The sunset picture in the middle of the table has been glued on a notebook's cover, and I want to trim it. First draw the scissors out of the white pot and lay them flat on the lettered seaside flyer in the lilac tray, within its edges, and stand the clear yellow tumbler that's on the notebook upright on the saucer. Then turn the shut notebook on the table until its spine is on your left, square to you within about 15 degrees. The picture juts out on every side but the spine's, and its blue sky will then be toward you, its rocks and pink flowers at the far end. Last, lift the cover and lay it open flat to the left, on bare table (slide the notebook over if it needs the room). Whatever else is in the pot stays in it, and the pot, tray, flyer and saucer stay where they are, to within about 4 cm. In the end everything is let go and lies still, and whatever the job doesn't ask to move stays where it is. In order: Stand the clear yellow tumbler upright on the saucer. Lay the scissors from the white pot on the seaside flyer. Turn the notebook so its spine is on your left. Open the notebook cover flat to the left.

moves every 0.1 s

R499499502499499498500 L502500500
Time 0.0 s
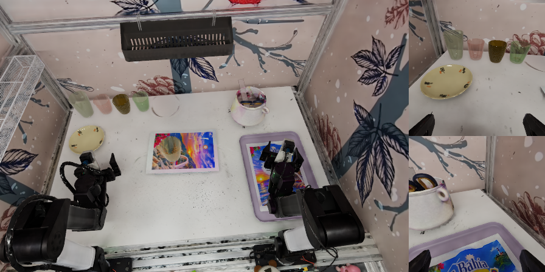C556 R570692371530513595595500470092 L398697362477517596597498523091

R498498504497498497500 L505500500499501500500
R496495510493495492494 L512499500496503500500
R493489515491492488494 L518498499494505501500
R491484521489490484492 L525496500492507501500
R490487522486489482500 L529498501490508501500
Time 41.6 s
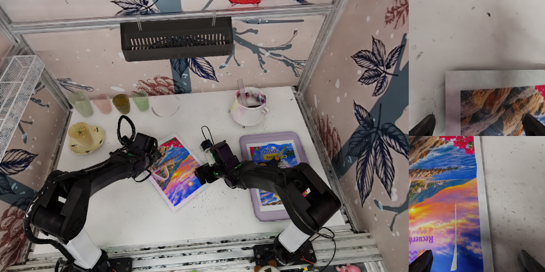C556 R496716359451576543581520556088 L436717369488584552576474559090

R499513492 L496508500500497504500
R499514492 L496507499499497504500
R499513491 L496507499499497505500
R499511491 L496507499499497505500
R499507492 L496506499499497505500
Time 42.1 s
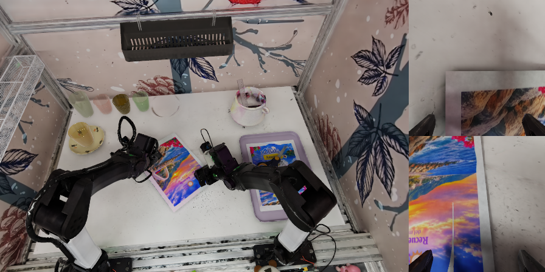C556 R496718358452576543580520556088 L436719369487584552576475560090

R500505493 L497504499500498504500
R501506492 L497501500
R501506492 L498499500
R501506492
R501505493
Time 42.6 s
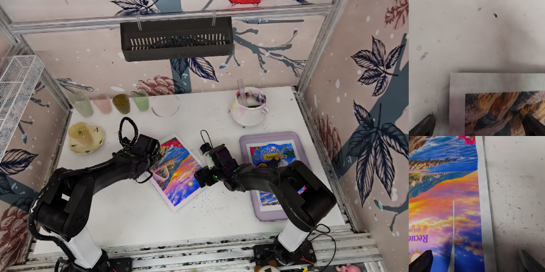C556 R496719357452577542580520556088 L435719369483584552575477562090

R500502496
R500501498
hold
hold
hold
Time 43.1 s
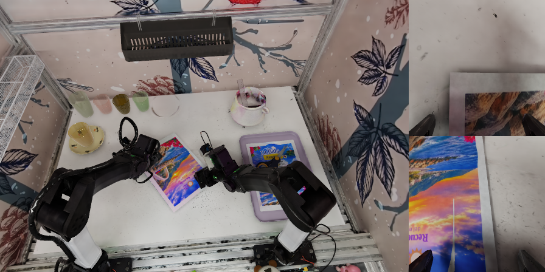C556 R496720357452576543581520556088 L435719369483584552575477562090

R501501498
R501501498
hold
R501501498
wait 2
R496501496 L502501501
R491502494 L504503502
R488502492 L507502505
R489502492 L509502507
R493502493499503499500 L513498513500503499500
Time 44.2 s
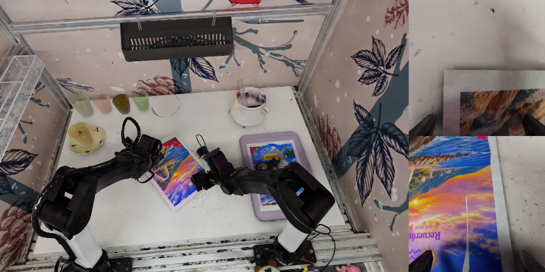C556 R492720354451577542580520556088 L437720370483584551576478561090

R496502492499506499500 L514498515500506499500
R500502491499509499500 L516498517500510499500
R503502489498511500500 L518499517500514499500
R504502488498512500500 L521498518501516499500
R505502488498512500500 L523497519501517498500
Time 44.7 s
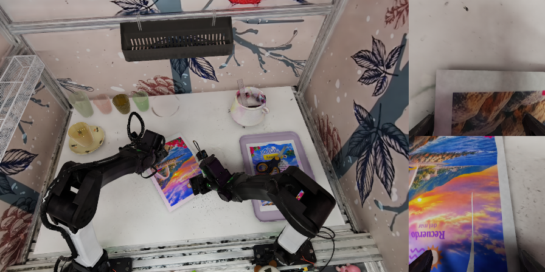C556 R492720350456577547585519549088 L441721375488585551583480553090

R505502488498514500500 L524497520502518498500
R505502488497515500500 L525496520502518497500
R505502489497516500500 L526496520502519497500
R505502489498517500500 L527496519502519497500
R505502489498517500500 L528496518503519497500
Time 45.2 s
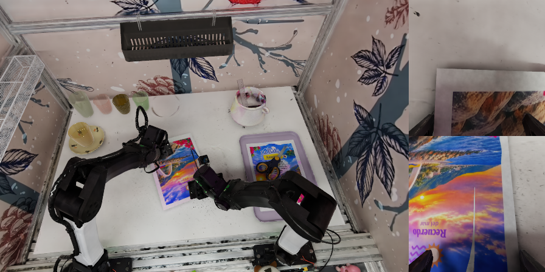C556 R492720346465577554592519534088 L447721380497585552591481536090

R505502489498517500500 L528495517503518497500
R505502489498518500500 L529495516503519497500
R505502489498518500500 L531495516503519497500
R504502491497517499500 L530496513502518497500
R503502493497516499500 L528495512502517497500
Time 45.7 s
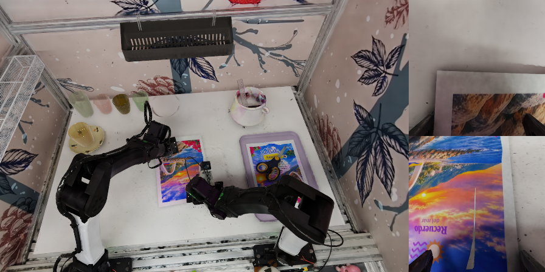C556 R492720341474576559597520517088 L454721384507585552596480519090

R502502495497513499500 L523495509502514497500
R502502497498511499500 L520496507502512497500
R502502499499508499500 L516497505502509498500
R502503500499506498500 L514497504501507498500
R503501501499504498500 L510495504501505497500
